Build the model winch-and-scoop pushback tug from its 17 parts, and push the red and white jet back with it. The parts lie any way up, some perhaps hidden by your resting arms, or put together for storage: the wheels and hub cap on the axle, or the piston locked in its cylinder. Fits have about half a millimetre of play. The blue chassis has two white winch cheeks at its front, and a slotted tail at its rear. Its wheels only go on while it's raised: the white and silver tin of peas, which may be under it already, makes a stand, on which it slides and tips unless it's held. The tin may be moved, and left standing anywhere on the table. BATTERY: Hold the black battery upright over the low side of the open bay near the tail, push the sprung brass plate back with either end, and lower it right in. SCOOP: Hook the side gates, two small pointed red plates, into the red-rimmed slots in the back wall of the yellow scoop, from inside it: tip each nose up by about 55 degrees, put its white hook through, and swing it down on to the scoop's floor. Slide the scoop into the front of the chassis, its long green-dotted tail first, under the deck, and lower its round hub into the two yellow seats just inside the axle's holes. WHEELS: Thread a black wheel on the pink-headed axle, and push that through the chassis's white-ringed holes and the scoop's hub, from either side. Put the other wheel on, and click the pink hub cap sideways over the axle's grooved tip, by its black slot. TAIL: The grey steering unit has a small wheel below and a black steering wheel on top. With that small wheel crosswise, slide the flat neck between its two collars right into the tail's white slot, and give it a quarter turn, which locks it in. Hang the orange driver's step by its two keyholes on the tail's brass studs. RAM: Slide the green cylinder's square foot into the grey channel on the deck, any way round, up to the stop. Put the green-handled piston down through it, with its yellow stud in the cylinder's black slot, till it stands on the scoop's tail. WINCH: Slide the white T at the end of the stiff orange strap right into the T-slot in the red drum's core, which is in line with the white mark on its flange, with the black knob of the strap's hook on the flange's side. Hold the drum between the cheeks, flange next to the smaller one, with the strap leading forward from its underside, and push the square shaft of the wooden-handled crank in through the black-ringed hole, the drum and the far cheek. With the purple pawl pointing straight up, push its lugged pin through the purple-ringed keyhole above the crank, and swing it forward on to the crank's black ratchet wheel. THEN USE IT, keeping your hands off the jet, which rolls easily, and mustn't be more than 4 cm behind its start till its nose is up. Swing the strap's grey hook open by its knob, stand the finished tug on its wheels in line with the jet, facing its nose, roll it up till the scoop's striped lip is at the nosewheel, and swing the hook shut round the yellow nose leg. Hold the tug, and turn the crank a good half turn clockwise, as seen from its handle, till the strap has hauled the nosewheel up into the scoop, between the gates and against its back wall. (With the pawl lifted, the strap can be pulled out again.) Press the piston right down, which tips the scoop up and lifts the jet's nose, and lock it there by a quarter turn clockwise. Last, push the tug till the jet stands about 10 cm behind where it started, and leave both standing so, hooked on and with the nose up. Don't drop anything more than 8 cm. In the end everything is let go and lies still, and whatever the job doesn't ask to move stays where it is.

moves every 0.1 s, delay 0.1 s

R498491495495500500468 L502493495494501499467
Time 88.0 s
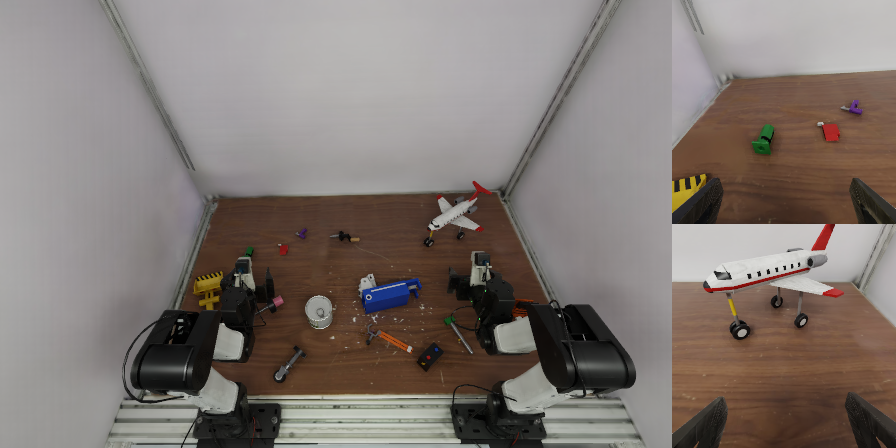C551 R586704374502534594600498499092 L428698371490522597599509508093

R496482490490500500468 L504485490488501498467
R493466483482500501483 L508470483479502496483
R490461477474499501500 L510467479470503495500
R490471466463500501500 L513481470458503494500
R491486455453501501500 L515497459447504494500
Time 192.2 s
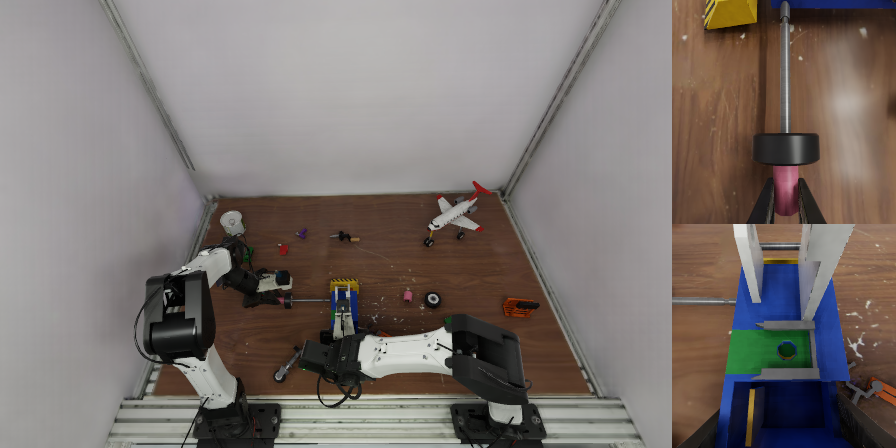C551 R496710330499571571600500502072 L449711352556583499500498400017

L501497502
L501497501
L500498501
hold
hold
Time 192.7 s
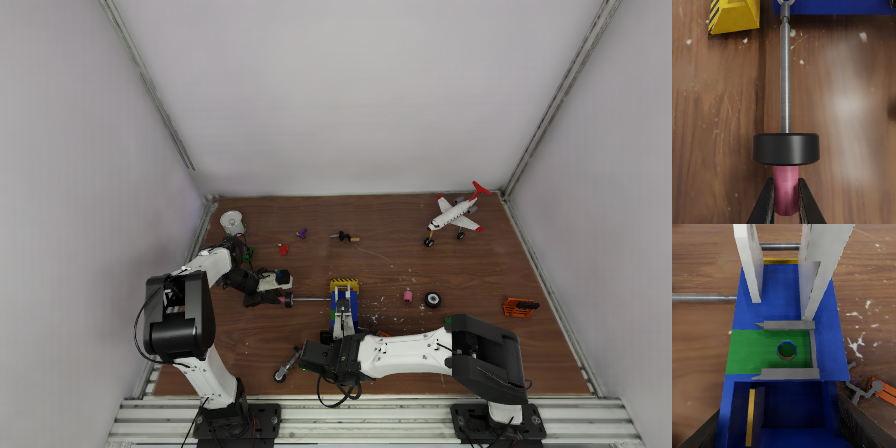C551 R496710330499571571600500502072 L449710352557582499501499400017

hold
hold
L500499500
L501500500501500499490
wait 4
L500501498
L500501498
L500502497
L500502497
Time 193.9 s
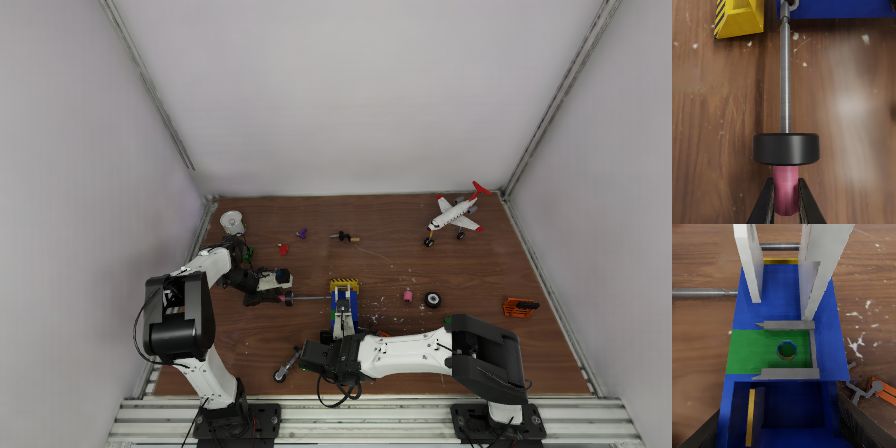C551 R496710330499571571600500502072 L449710353558581500501500400017

L500501498
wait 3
L500500500
L501500500
L503500500
L504500500
L505500499
L506500499
L505501499
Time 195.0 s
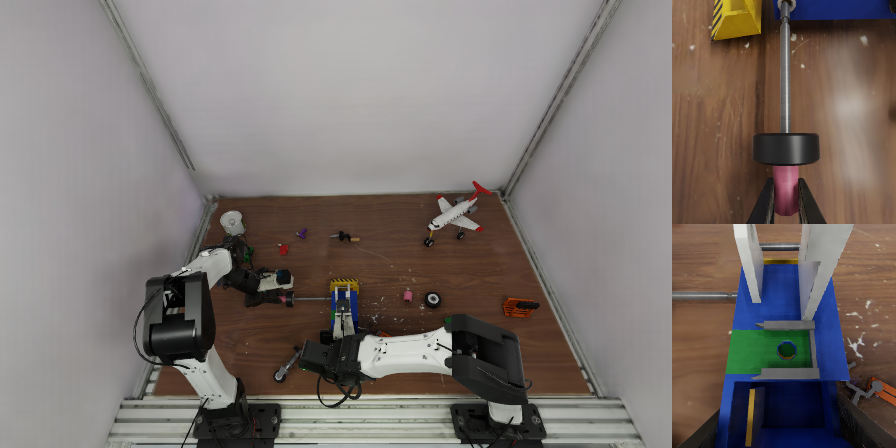C551 R496710330499571571600500502072 L450710352558581500500500400017

L504501500
L503501500
L502501500
L502501500
L502501500
L502501500
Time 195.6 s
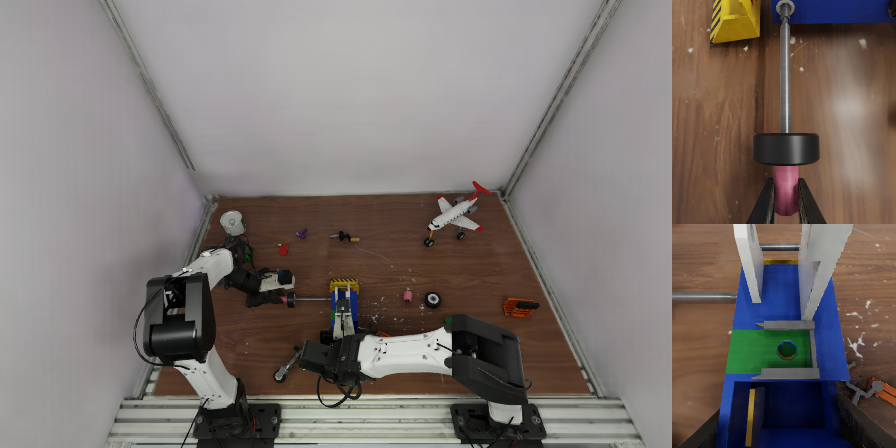C551 R496710330499571571600500502072 L451710352558581500501499400017

hold
hold
hold
L502500501500500500509
L505500501
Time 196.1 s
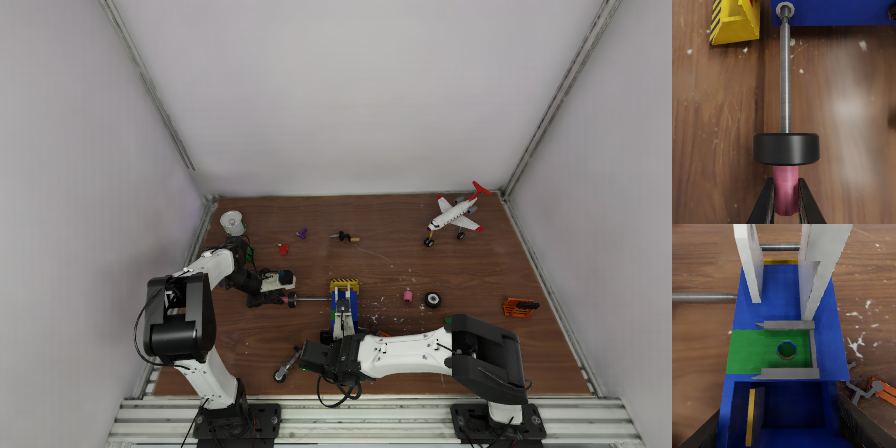C551 R496710330499571571600500502072 L452710352558581500501499400017

L509500501
L511500500
L513500500
L513500500
L514500501
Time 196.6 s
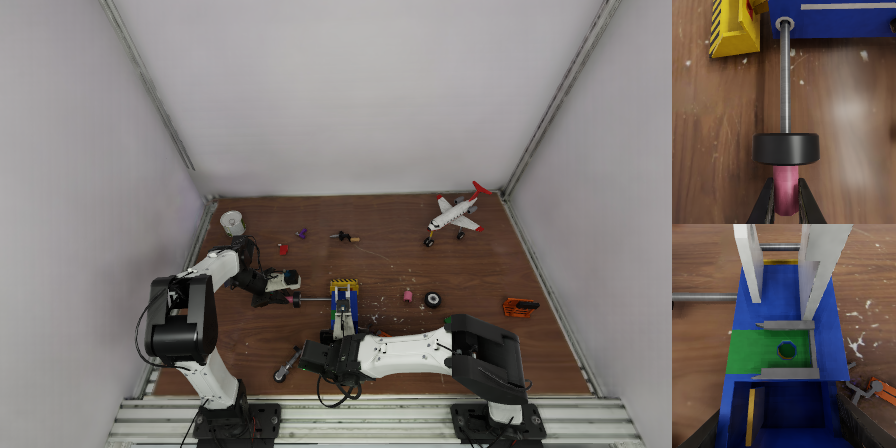C551 R496710330499571571600500502072 L456710352558581500500499400017

L514500500
L513500500
L513500501
L512500501
L512500501
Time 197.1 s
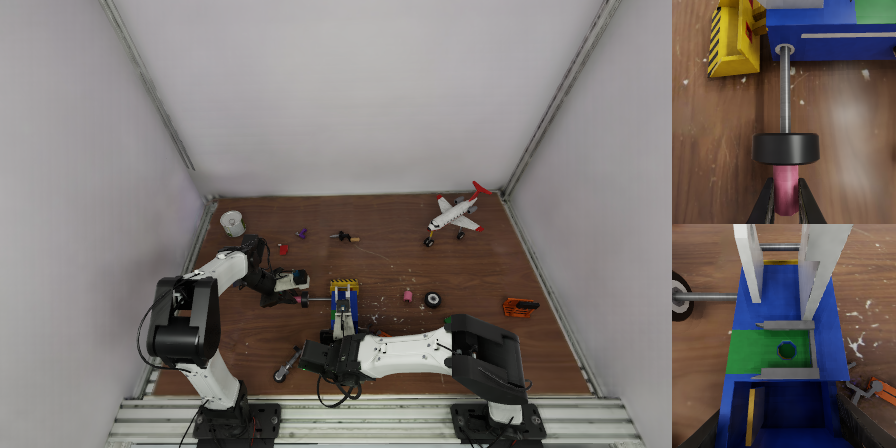C551 R496710330499571571600500502072 L461710352558581499500499400017

L511500501
L510500501
L509500501
L508500501
L508500501
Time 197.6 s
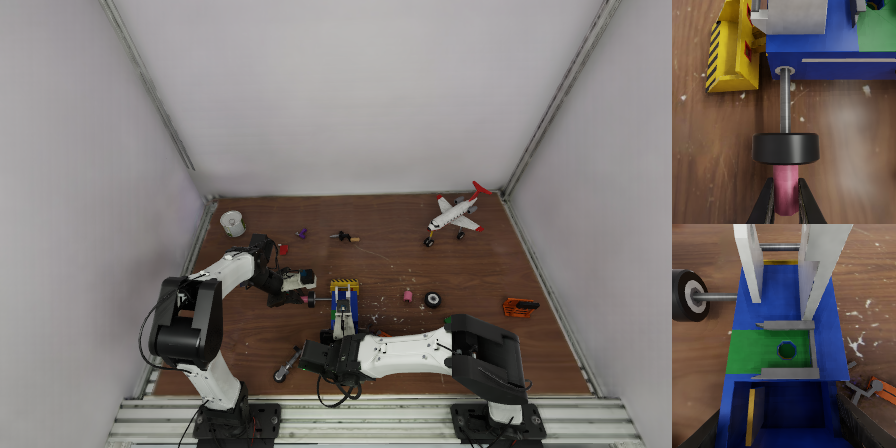C551 R496710330499571570600500501072 L466710352559581499501499400017

L508500501
L510500501
L511500501
L515499501
R497500500 L518498500
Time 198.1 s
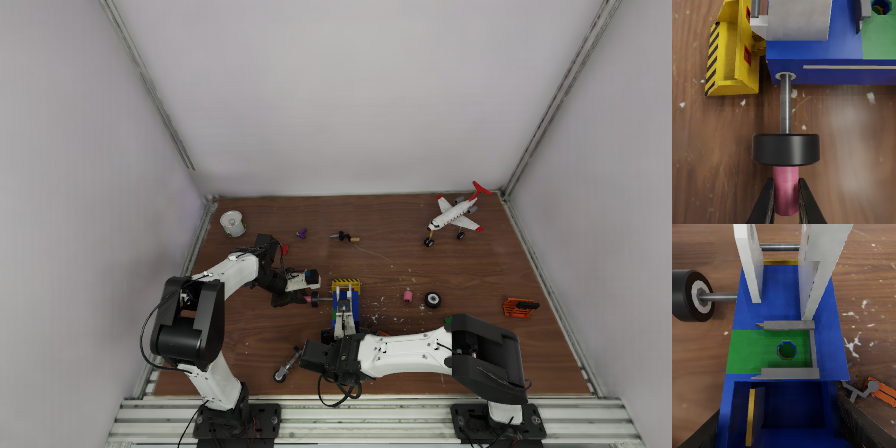C551 R497710330501571571600498501072 L468711353557582500501499400017

R495500500 L520497500
R494500500 L522497499499500497500
R492499499500499504490 L520496498499501496500
R491499499500499504490 L521495497498501495500
R490499499500499504490 L523494497498501494500
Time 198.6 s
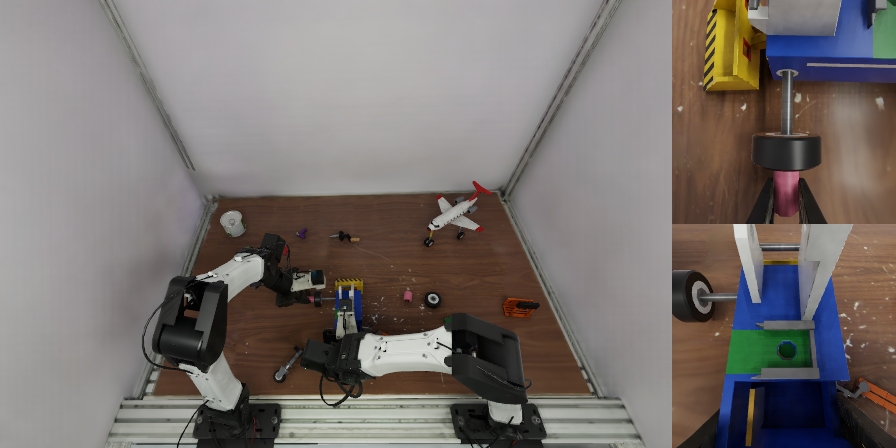C551 R499710330503571571600496500072 L470712353554584501502500400017

R490499499500499505490 L525494497498502494500
R488499499500499505490 L524493497499502493500
R487499499500498506490 L525493497498502492500
R486499499500498506490 L527492496498502492500
R486499498499498507490 L526492496498502492500
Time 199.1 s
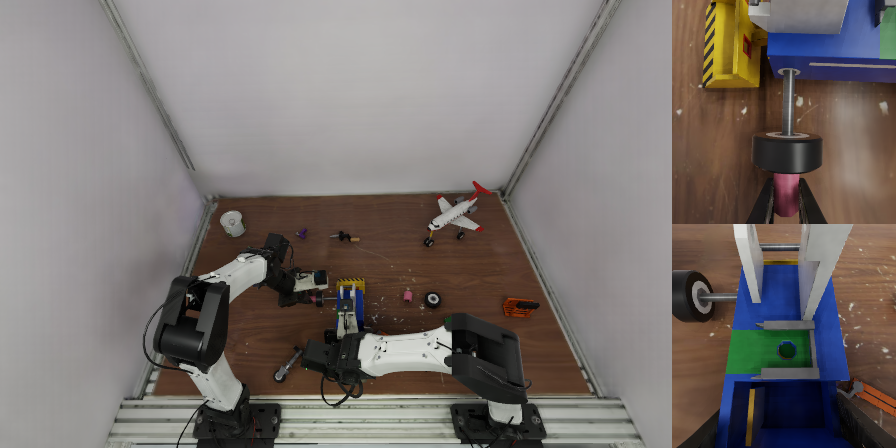C551 R500710330505571571600494499072 L472712353552585502503500400017

R485499498499498507490 L525492496498503492500
R484499498499498507490 L524492496498503491500
R484499498499498507490 L523491496498503491500
R484499498499498507490 L523491496498503491500
R484499498499498507490 L523491496498503491500
R484499498499498507490 L523491496498503491500
R484499498500498507490 L523491496498503491500
R484499498499498508490 L523491496498503491500
R484499498499498507490 L523491496498503491500
R484499498499498507490 L523491496498503491500
R484499498499498508490 L523491496498503491500
R484499498499498507490 L523491496498503491500
R484499498499498507490 L500500500500500500500
R484499498499498507490
R484499498500498507490
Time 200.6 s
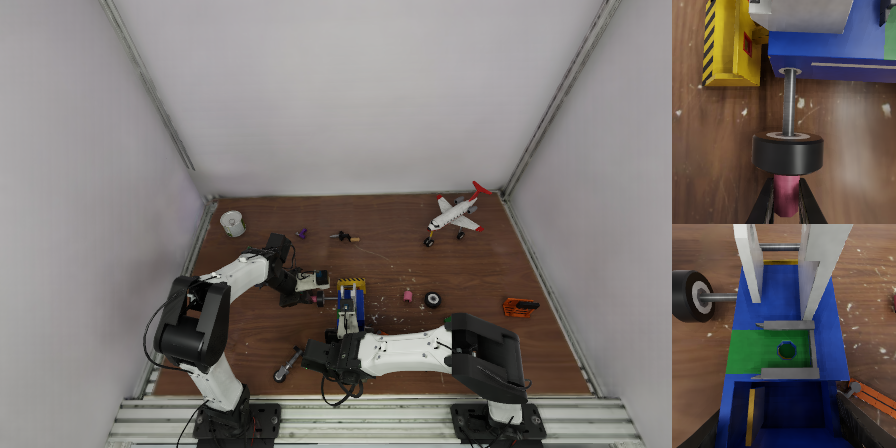C551 R500710330505571570600494499072 L472712353550586502504500400018

R485499499500498507490 L503499500
R487498499501498506490 L504498501
R488497499501499506490 L505498501501501498516
R491497499501499505490 L505497501500501497516
R503499500 L501499502501500500510
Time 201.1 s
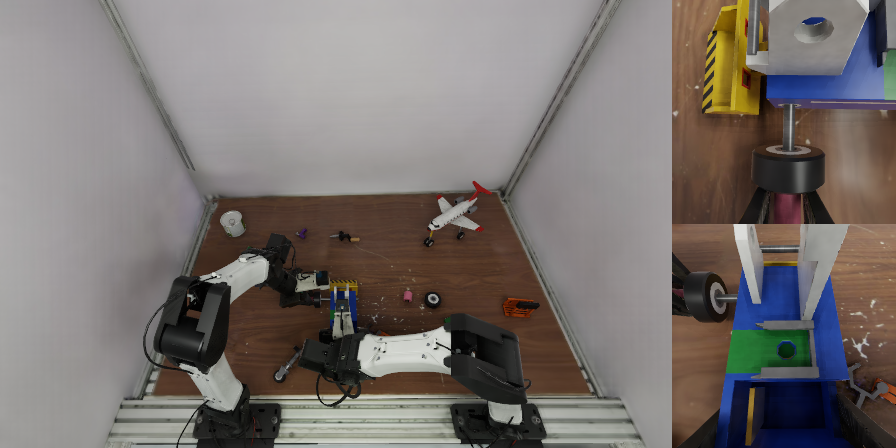C551 R492710329493571570600506504072 L474712353553585501503499400033

R517501503500503493490 L496501503
R522502504500504491490 L495502503501499503500
R521502503500503491490 L495502502
R519502503500503492490 L495502502
R516501502500503494490 L495502502
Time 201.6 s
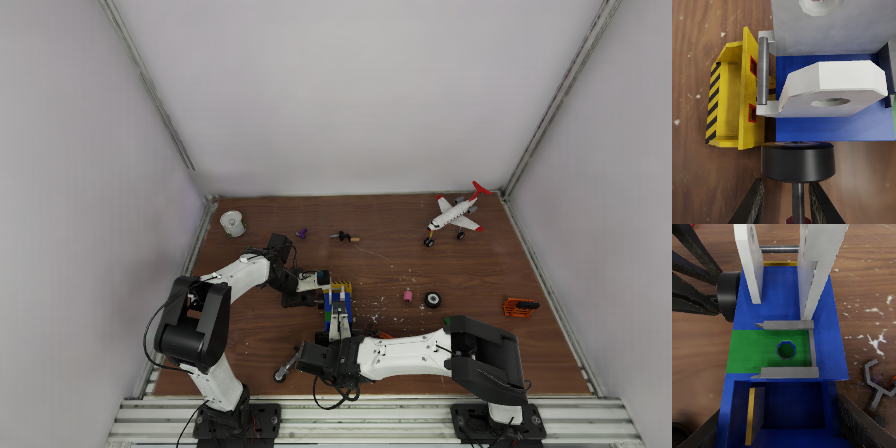C551 R492710329493571570600505504072 L474712353553585501503499400033

R513500501501502495490 L495502502
R509499501501501496490 L497502501
R505498501 L498501500
R503498501
R501498501
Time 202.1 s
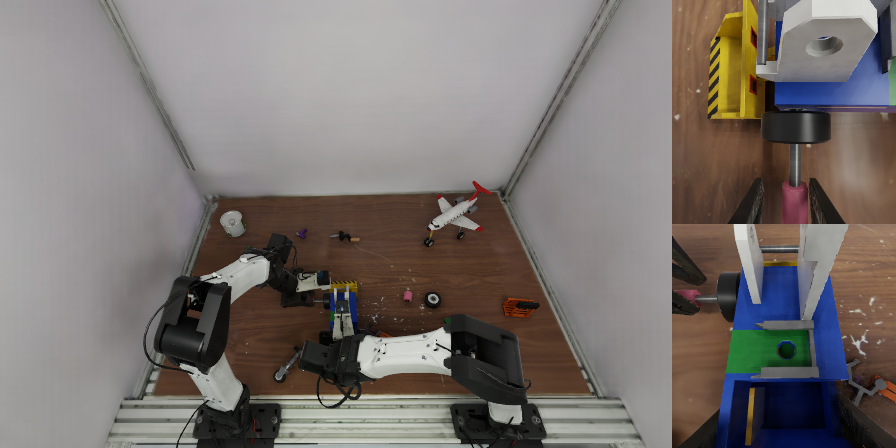C551 R495711329498572570600500502072 L473712353551586502503500400033

hold
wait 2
L497492500
L493484500
L488479501501501494500
L483477501501501489500
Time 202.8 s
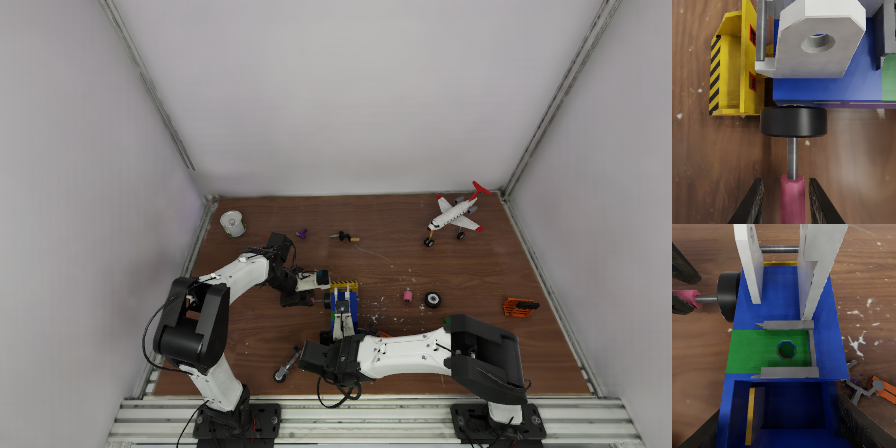C551 R496711329499571570600499502072 L471709354551586503503501400033

L482490497500502480492
L487502493499504472492
L494511490498505469484
L499517489498506468484
L506514492499506473487
